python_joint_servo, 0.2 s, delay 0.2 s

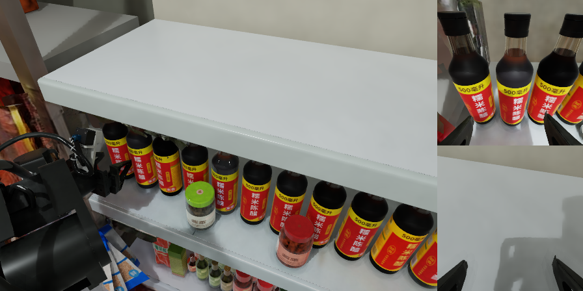R joints -19 67 103 -70 -15 -11, 274 -275 419, 85 -1 -52, 0 -100 1, 92. L joints 45 82 31 29 57 19, 341 368 159, 95 -24 -21, -24 -97 1, 75. Camera -132 39 638, 76 12 -64, 16 -99 0
right.servo_j([-0.329, 1.164, 1.792, -1.213, -0.268, -0.187])
right.gripper.move(0.092)
left.servo_j([0.782, 1.439, 0.542, 0.499, 0.999, 0.331])
left.gripper.move(0.075)

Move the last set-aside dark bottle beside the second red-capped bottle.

left.servo_j([0.784, 1.434, 0.512, 0.509, 1.025, 0.331])
